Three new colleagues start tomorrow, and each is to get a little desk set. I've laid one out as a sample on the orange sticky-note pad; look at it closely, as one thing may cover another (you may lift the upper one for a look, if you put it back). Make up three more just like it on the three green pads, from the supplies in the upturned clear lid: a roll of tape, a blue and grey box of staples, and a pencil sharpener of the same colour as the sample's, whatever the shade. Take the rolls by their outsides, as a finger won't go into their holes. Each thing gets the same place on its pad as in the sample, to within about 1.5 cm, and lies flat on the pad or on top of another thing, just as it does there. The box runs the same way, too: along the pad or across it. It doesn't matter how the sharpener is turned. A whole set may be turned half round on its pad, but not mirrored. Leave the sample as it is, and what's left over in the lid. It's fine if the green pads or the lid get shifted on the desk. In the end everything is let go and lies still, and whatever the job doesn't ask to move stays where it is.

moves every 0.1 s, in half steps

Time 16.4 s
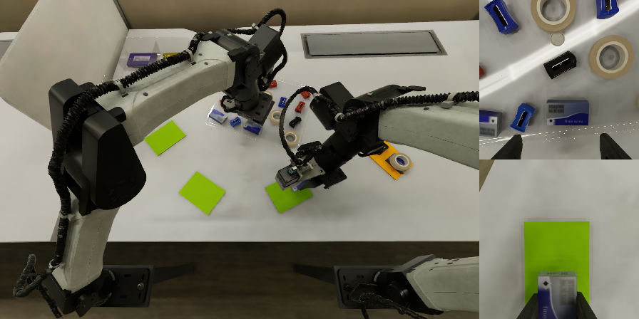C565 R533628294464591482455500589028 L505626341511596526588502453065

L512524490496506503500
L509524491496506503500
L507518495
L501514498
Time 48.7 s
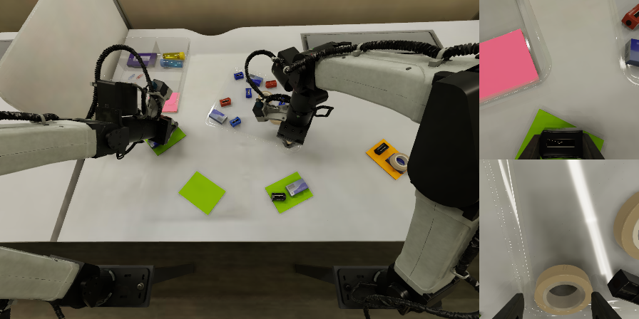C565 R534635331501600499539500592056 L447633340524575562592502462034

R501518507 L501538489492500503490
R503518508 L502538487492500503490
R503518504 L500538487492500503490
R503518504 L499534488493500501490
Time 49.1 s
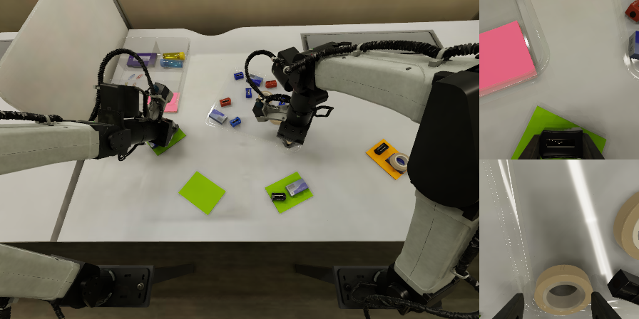C565 R534635331501600499539500592055 L447636339523576560592502462034

R503518504 L499520493
R503518504 L502504501
R503518504
R503518504
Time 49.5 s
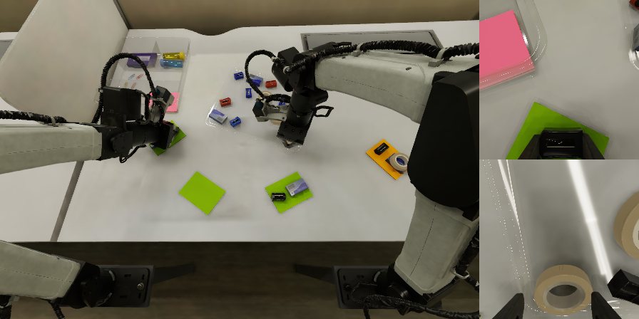C565 R534635331501600499539500592055 L447638339523577560592501462034

R503518504
R503502504
R503488504
R502474505
R501460507
R501436507
R502416505
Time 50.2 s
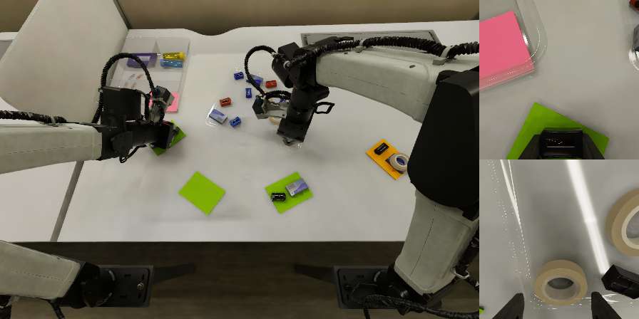C565 R534633331501600499539500592055 L447638339523577560592501462034

R504438502
R506466496
R508486493
R507492495
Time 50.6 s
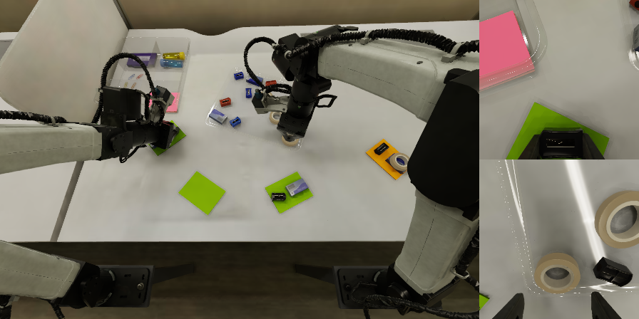C565 R534629332501600499539500592055 L447638339523577560592501462034

R507498495
R506502496
R501502503
R501498507505498503500
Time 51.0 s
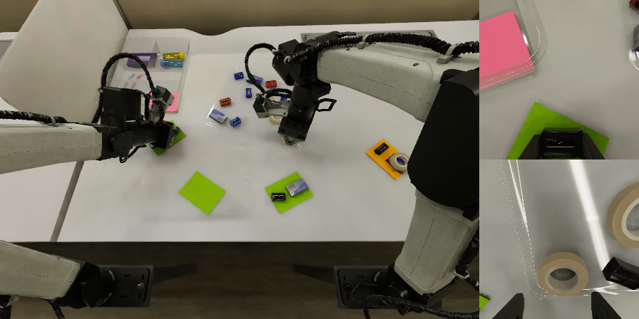C565 R534631330502600497539502592055 L447638339523577560592501462034

R500492509507498504500
R498490508505498503500
R499490506
R499488506505498503500
R499488506505498503500
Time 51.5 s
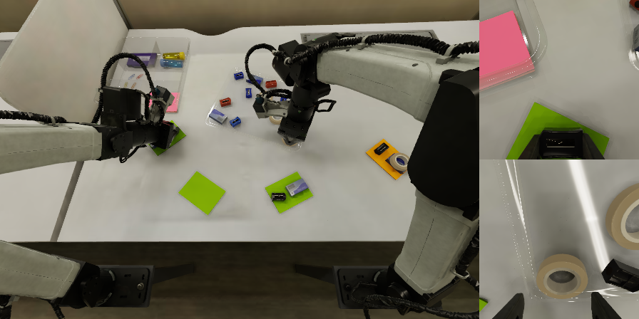C565 R534632331502600498539501592055 L447638339523577560592501462034

R499488506
R500488504
R501488503
R501488503
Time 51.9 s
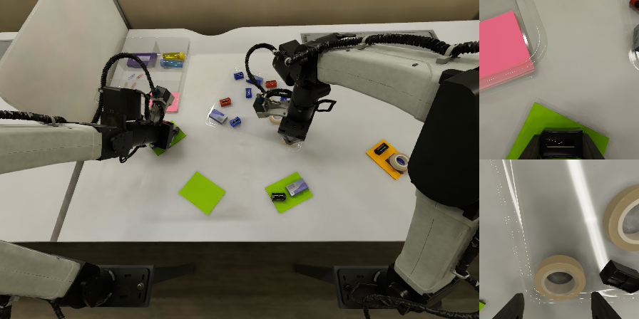C565 R534632331501600498539501592055 L447638339523577560592501462034

R499488502
R499488502
R499488502
R499492502
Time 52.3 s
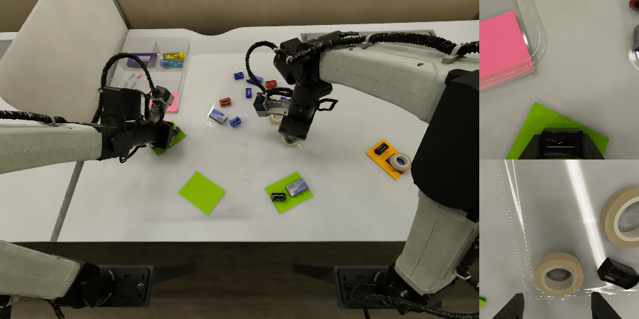C565 R534630332501600500538500592055 L447638339523577560592501462034

hold
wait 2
R500506500
R500512500
R500518500
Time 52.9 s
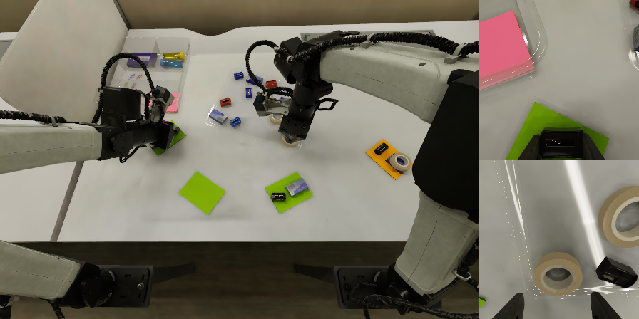C565 R534631332501600500538500592055 L447638339523577560592501462034

R501524498
R500526500
R499526502
R499522502
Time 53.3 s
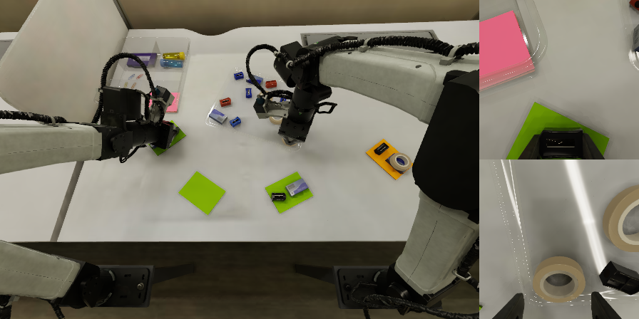C565 R534633331500600501538499592055 L447638339523577560592501462034

R499526502
R500528500
R500528500
R500528500
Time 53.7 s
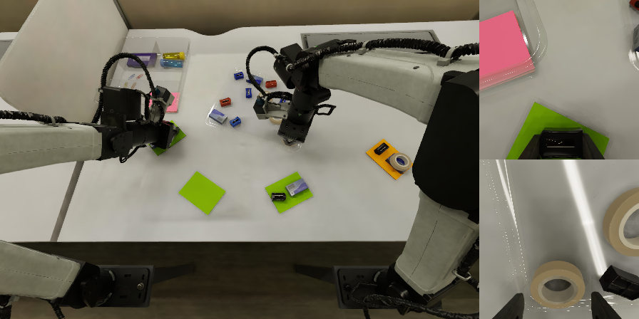C565 R534634332500600502538499592055 L447638339523577560592501462034

R500530500
R501528498
R502528496
R502528496
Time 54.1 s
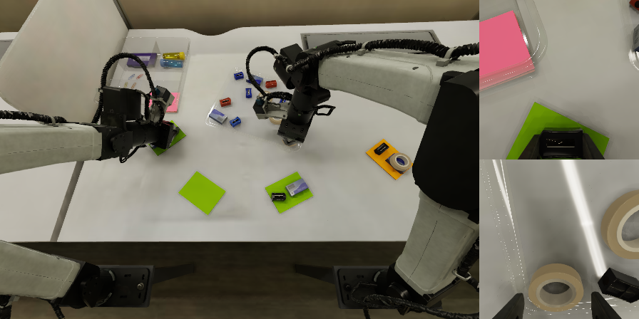C565 R534634332499600503538498592055 L447638339523577560592501462034

R502526496495500497500
R502526496495500497500
R503526495495500497500
R503524495495500497500
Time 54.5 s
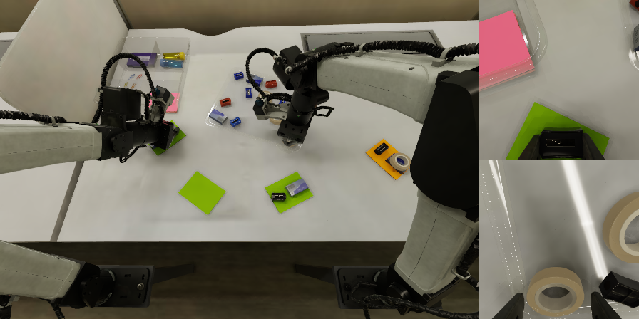C565 R534636332500600502538498592055 L447638339523577560592501462034

R503518495
R501508498
hold
hold
hold
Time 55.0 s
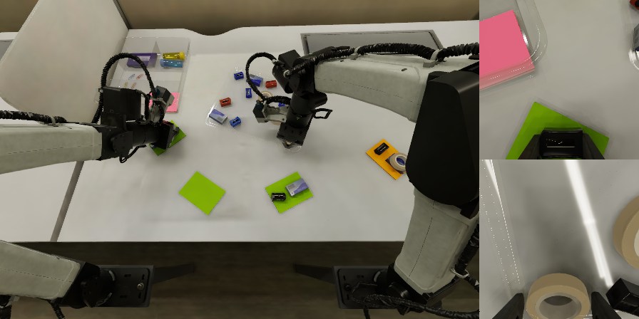C565 R534638332501600500538499592055 L447638339523577559592501462034

R500498500500500500481 L500500500500500500516
R500498500500500500481 L500500500500500500516
R500498500500500500491 L500500500500500500511
R500498500500500500492
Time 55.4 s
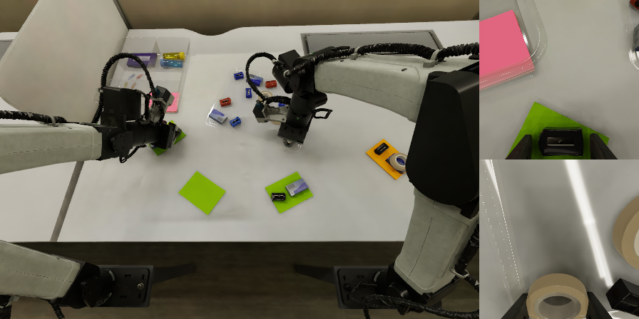C565 R534638332501600500538499592046 L447638339523577559592501462049

R500498500500500500492
hold
R500482500 L500482500
R500466500 L500466500
R500450500 L500448500
R499436502 L500434500
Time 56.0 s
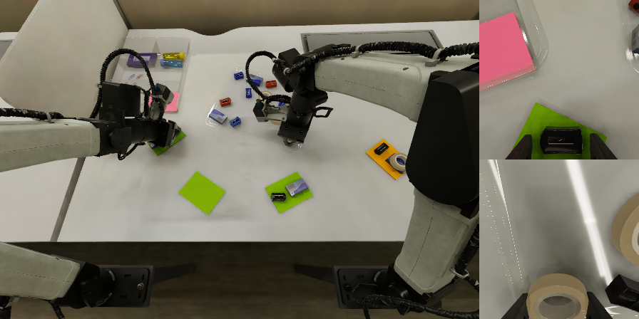C565 R534636332501600500538500592046 L447635339523578558592501462049

R498418481 L528414512504504500500
R502404456 L556404521504508500500
R501408429 L579422526502512501500
R501416416 L584448519500514500500
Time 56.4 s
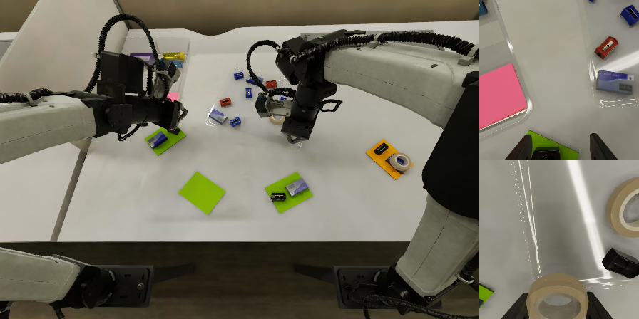C565 R535627328501600500538500593046 L456620345528575561590502457049

R500436402 L575478515495510502500
R498458428 L547508505489506504500
R499468430500506500490 L547516508489506504509
R501472427502508501490 L556510514492508503509
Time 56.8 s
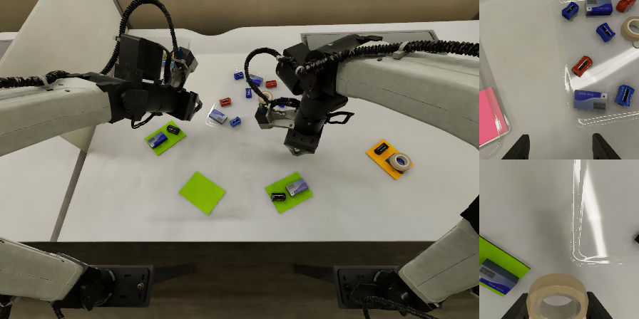C565 R535623317501600499536500593045 L465618348530576558588501453053

R499472412502506501490 L574502526496510503500
R494468439506506505490 L558500518497508501500
R492472445508506506490 L557504515496508503506
R494480439506508505490 L559508520496508503506
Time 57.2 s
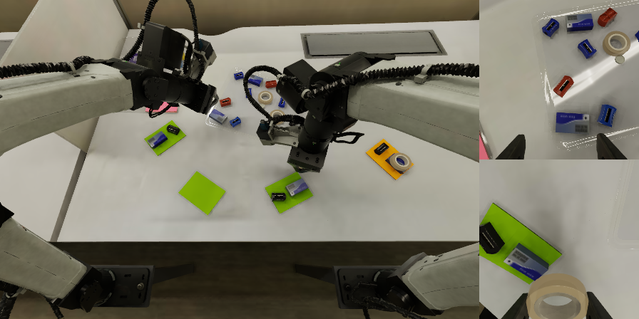C565 R536622306502600498537501593045 L475617352534576556585501448060

R493486423506506505490 L575508528496510503500
R491482446506506505490 L559512516496508503500
R490498475508506506490 L558514513496508503500
R491516496508508506490 L560516519496508503500
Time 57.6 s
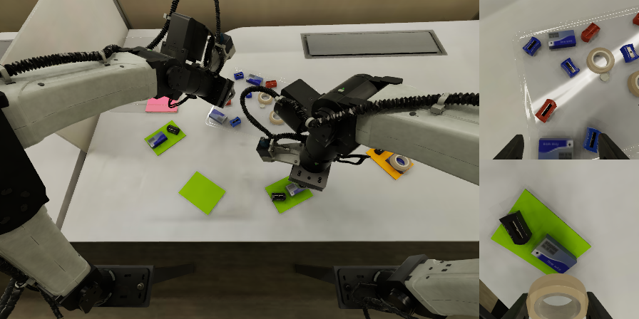C565 R535623296503600497537502593045 L487616357537576554582501443063

R494532495506506505490 L575514528496510503500
R493520501506506505490 L557516515496510503500
R488504505508504506490 L556522512494510504500
R487494509508504506490 L560524514494510504500
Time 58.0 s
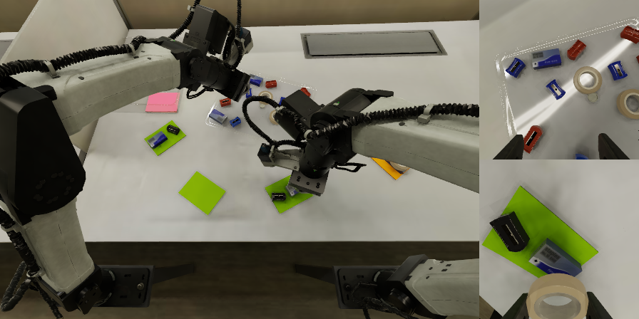C565 R536627295502600498537501593045 L498616363539576552579501439063

R489494504506504505490 L578526527496512503500
R493494501504504504490 L560528510496512503500
R494494499504504502490 L559538507494512504500
R494492499 L555542507493512505500
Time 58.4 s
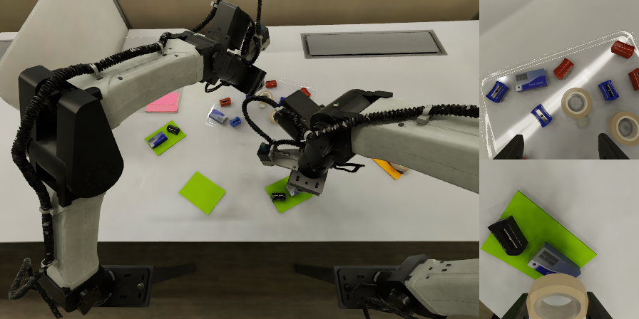C565 R535627295502600499539501592045 L508618367542575551577501436063

R494492499 L561538517496514503500
R496492500 L555544507496514504500
R499492502 L538540494493512505500
R499492502 L523542489494510504500
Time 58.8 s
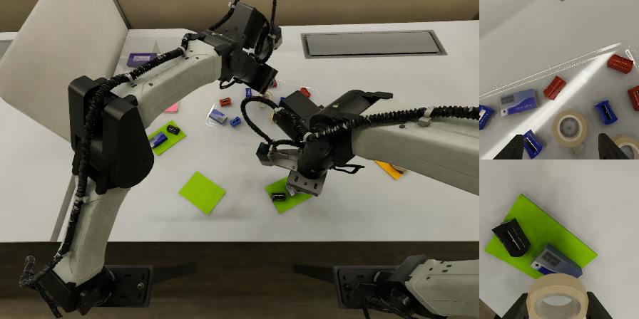C565 R535627295501600500539500592045 L515621371543576550575501434063

R499496502 L513544487496510504500
L510546489496510503500
L512552490496510503500
L512558490496510503500
L512562490496510503500
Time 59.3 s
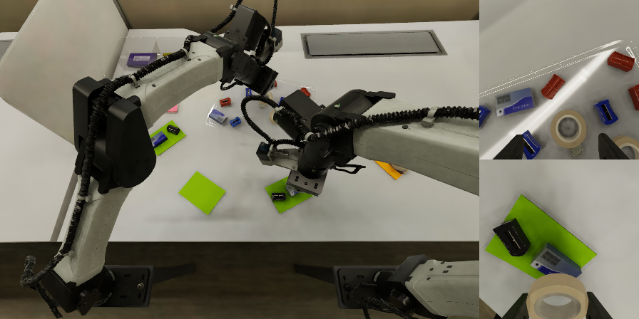C565 R535627295501600500539500592045 L515623371543576549575501434063

L512562490496510503500
L513558491499510502500
L514550494500510500500
L514542494500510500500
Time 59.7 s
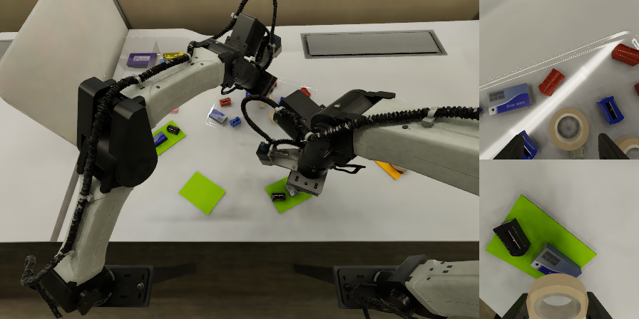C565 R535627295501600500539500592045 L515627370542577548575500434063

L514536494500510500500
L512534493500510500500
L512534493500510500500
L512534493499510502500
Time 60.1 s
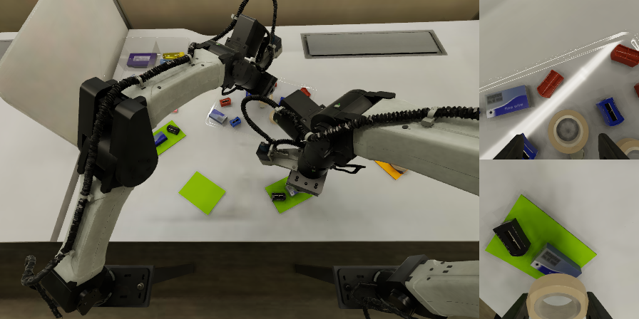C565 R535627295501600500539500592045 L515627370543576548574500433063

L511532492499508502500
L508522493
L505508494
L505496498
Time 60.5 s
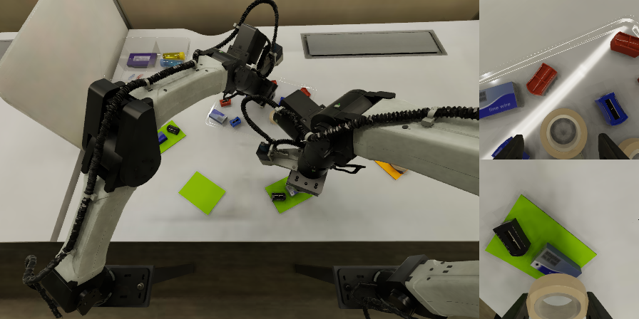C565 R535627295501600500539500592045 L516632369544577546572500431063

L502492501
L499494502
L497494501
L497494501
L497494501
L497496501
L497494501
L497496501
L497496501
L497496501
L497496501
L497496501
L497496501
L500496500
L500496500
L499496502
R501506498 L501498498
R503512495 L502502496
R503520495 L502508496
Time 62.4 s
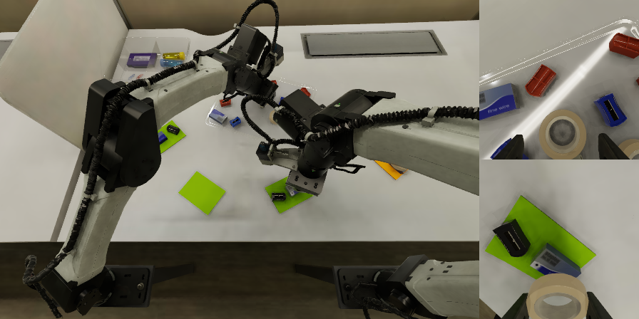C565 R534626295500600500539499592045 L517632369544577546572500430063

R503526495 L501514498
R504532491 L504514500
R507536490 L505512503
R507532490 L506508505
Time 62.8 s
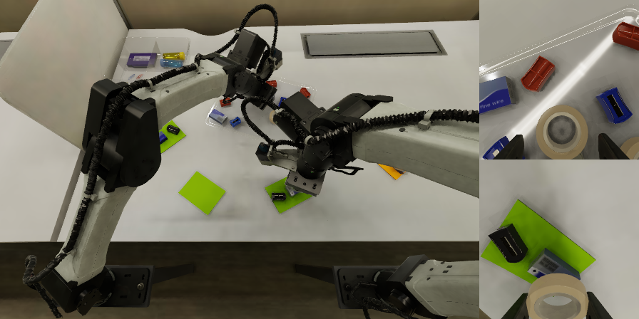C565 R534628296499600502539499592045 L516635368543578545572500430063

R507534490 L507510504
R507536490 L506512505
R507534490 L505514503
R505534489 L505516503
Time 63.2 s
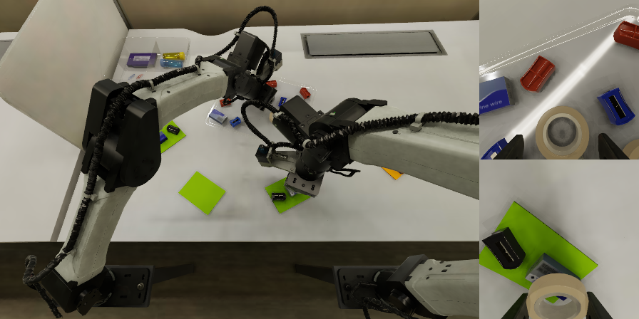C565 R534630296499600502539499592046 L516636368544578545572500430063

R504532491 L506518505
R507528490 L507516504
R508524488 L505516503
R509522487 L505518503
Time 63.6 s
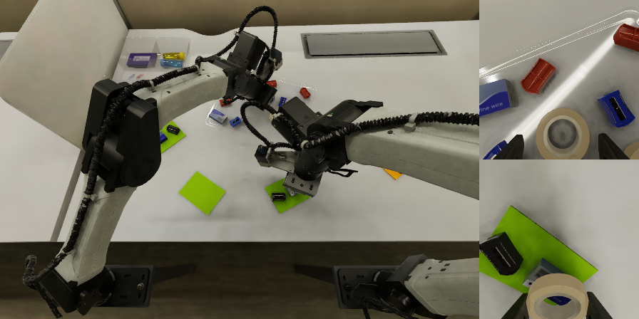C565 R534631296499600502539498592045 L516636369544577546572500430063

R509522487 L504518502
R509522487 L504518502
R508516488 L504518500
R504510493 L503520499
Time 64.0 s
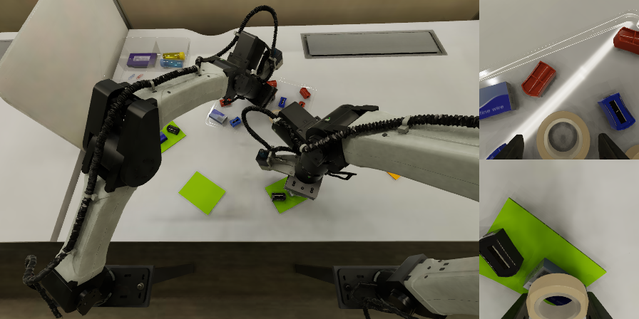C565 R535634295501600500539500592045 L517636369545576547572501430063

L501520498
L501514498
L501504498
hold
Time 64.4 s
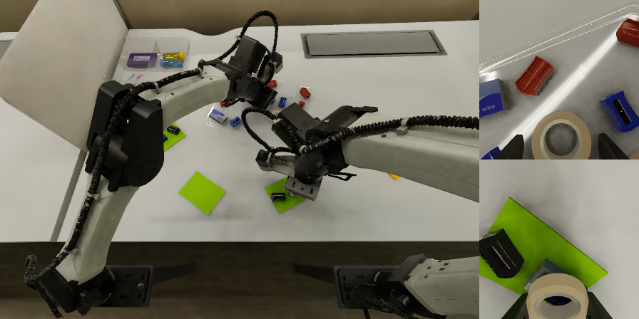C565 R535634295500600500539500592046 L517638369544577546572500430063

hold
hold
hold
R500500500502500501516 L498498499502498501473
R500500500502500501516 L498498499500498500473
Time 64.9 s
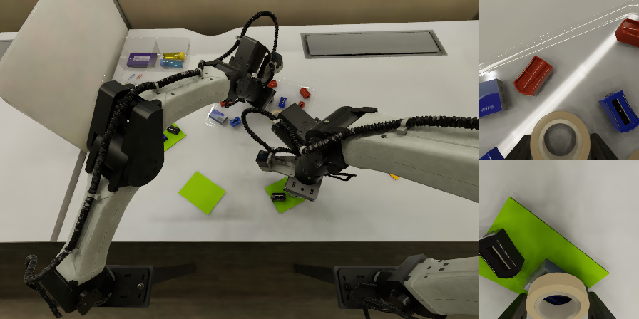C565 R535635295501600500539500592055 L517638369544577546571501430048

R500498500502500501511 L498498499500500500487
R498496504 L498498499500500500491
R498496504 L498498499500500500491
R498496504 L498498499500500500491
R499484502 L498480499
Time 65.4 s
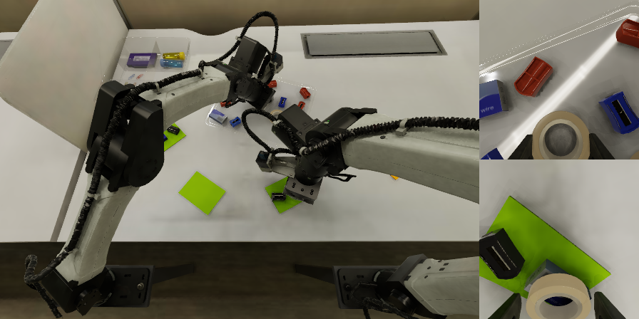C565 R535635294501600500539500592060 L517638369545577546572501430046

R499474502 L498462499
R499464502 L498446499
R499452502 L498428499
R498446504 L477412488
R499448502 L457400483
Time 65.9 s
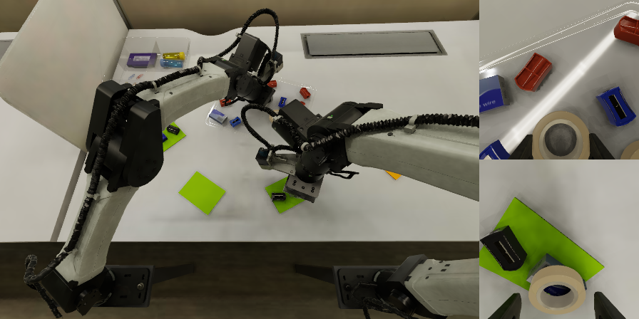C565 R534631295500600501539499592060 L516637367543579544572500430046

R503454499 L441394475
R496454503 L429394476508500497490
R490450511 L417404483509500495490
R484446519501502503500 L410420483512502495490
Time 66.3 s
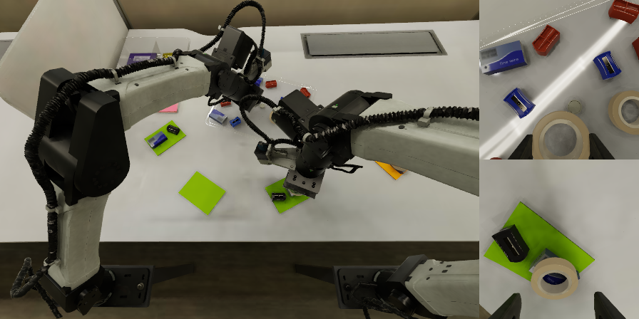C565 R533626297499600502539499592060 L505629360540581543573500432046

R490460511 L438432494512504493490
R487474513497504501500 L447432494515506492490
R480482519496504503500 L448430492516508490490
R469480531499506506500 L432430480513508491490
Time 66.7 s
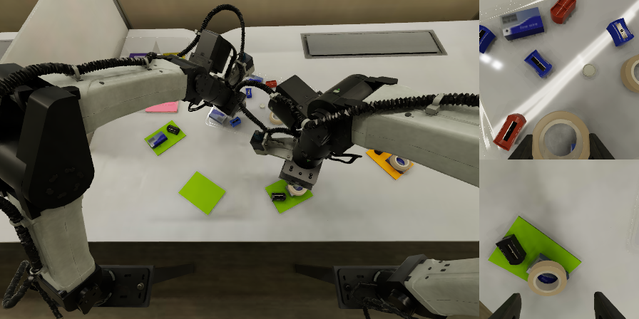C565 R530622300497600504540497592060 L494629354539582542574499433046

R475486523497504505500 L449426495516508490490
R472488524497506505500 L447426498518508491490
R468488529498506508500 L445434490518508491490
R460488536499506511500 L432442475513510491490
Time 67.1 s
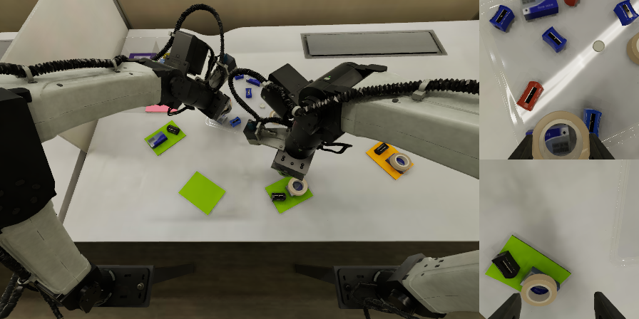C565 R526620305495600506541496591060 L484626350539582542574499433046

R468490524497504510500 L447442489515508492490
R466492528497506510500 L447438494515508492490
R461492534498506513500 L445442489517510493490
R454490544500506513500 L432448475514510494490
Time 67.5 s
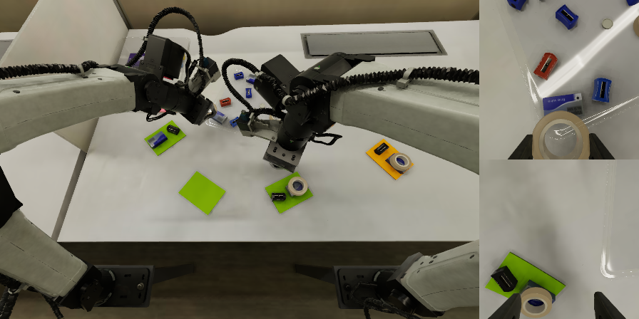C565 R522619310492599507543497590060 L473625346540581543574499433046

R463492533499506511500 L447448485514508494490
R461492534500506513492 L446448487515508492490
R459492538502506514492 L444452481514510494490
R450492547504506515500 L432458471512512495490
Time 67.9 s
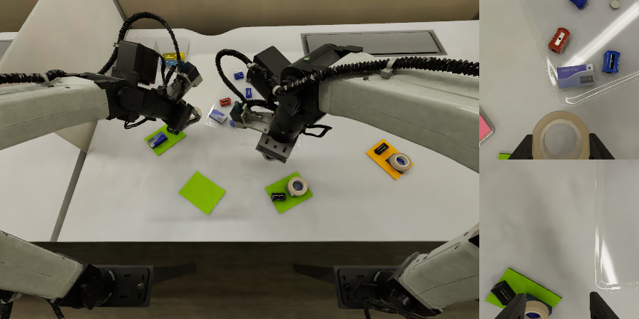C565 R518619313490599508544497590053 L465624342540581543574499433046

R460494536503506513500 L445456484513510495490
R458494540502506514500 L448460479512510495490
R457494541502506514500 L446466469509512495490
R448494550503506517500 L433470460509512495490
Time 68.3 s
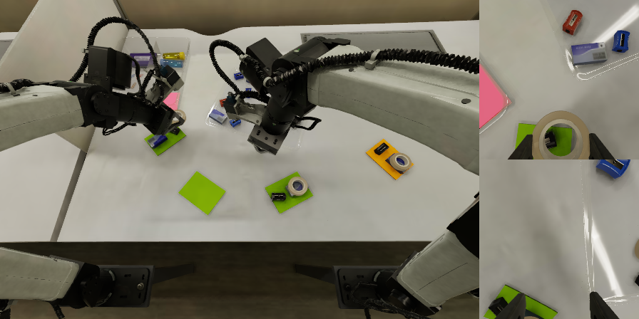C565 R513619319486598510546498589053 L452622338540580545575500433046

R458496540502504514500 L446468473509510495490
R458496540502504514494 L449474468507512495490
R454496544504506515494 L448480461506512496490
R447494552505506516500 L435486450504512496490
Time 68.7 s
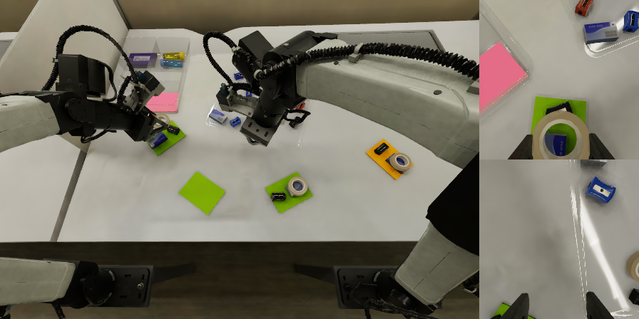C565 R508619324482598512548498588047 L442623334540579546575501434046

R459496542505506513500 L449482464504510496490
R451496549504506515500 L474504476506512496490
R440498558505506518500 L494532481504514496490
R427500571507506521500 L503526486504514496490
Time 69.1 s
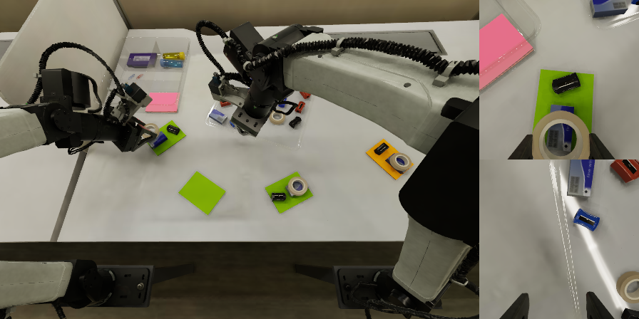C565 R502619332478596516551497586047 L436627329541580545574500433046

R426504573507508521500 L503506499509510495490
R424504572507508521500 L501488512511508496490
R422502573509508522500 L502484510509508495490
R422504571509506522500 L501484507507506495490
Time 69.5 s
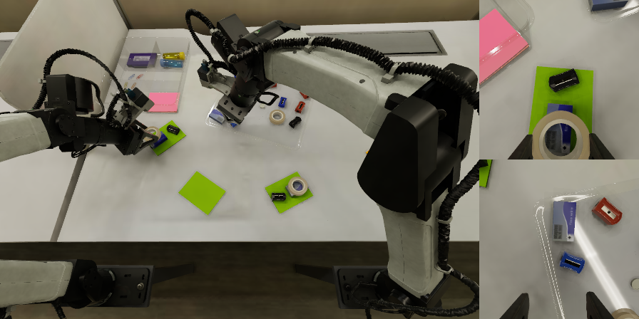C565 R492620342472594521554497584047 L436628329541579545573500432046

R428508565507506521500 L502486505507506495490
R442508549506504519500 L502486505506506496490
R453516537505504516500 L502488505505504498490
R461520530504502515500 L501492503
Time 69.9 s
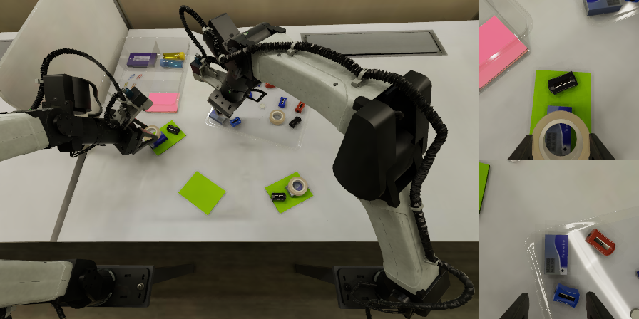C565 R486623348468592524557498582047 L436628330544578545572501430046

R460520531505502516500 L498492504
R461518530505502513500 L498492504
R468516524505500512500 L498494504
R472514520505500512500 L500494504
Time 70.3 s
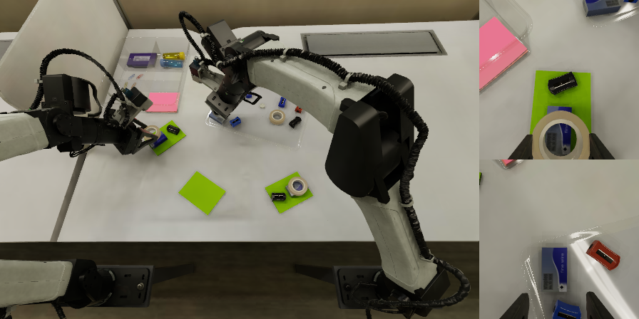C565 R484626351467591525558498582047 L436628330544577545571501430046

R477514515504500511500 L498494504
R481522511502500510500 L498494504
R483528507501498507500 L498494504
R486528506499498506500 L500494504
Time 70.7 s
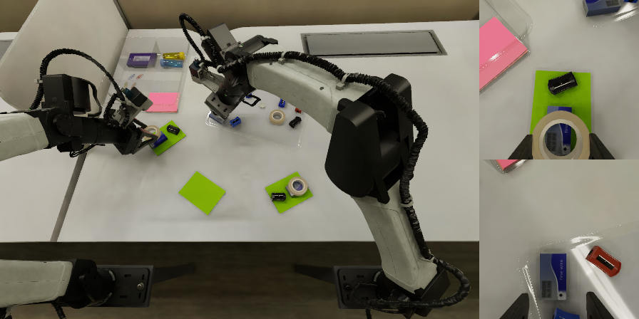C565 R483627352466590527558498582047 L436628330544577545571501430046

R486518506501498507500 L498494504
R486514506501498507500 L498494504
R487516505499498506500 L499494502
R486510506499498506500 L500494504
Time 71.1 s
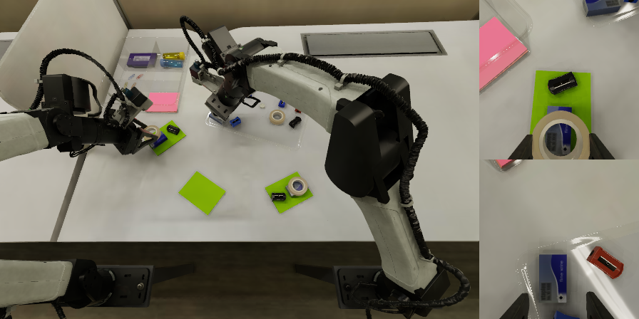C565 R483628352465590527558498582047 L436628330544577546571501430046

R484508505499498506500 L498494504
R486508506 L499496502
R490506506
R492498507
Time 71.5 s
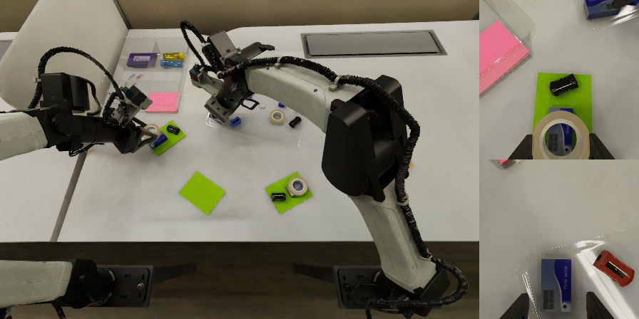C565 R482631351464590525557500582047 L436627330544577546571501430046

R495488506
R495486506
R498492504
R502496501
